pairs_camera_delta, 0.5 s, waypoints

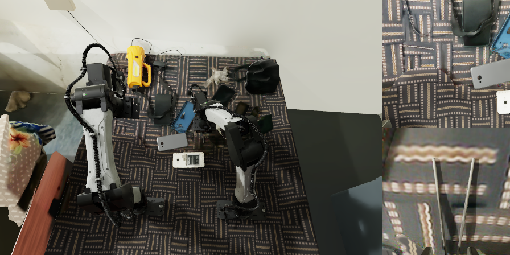R 58 11 1027, -3 33 94, 100 1 3, 27. L -236 -62 739, 1 3 100, 100 4 -1, 94. Camera 932, 2 -49 -87

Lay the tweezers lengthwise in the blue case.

R: position x=+0 y=+4 z=+7 rotation rx=-0.4 ry=+0.0 rz=-0.4 grip=+1 | L: position x=+0 y=+0 z=+0
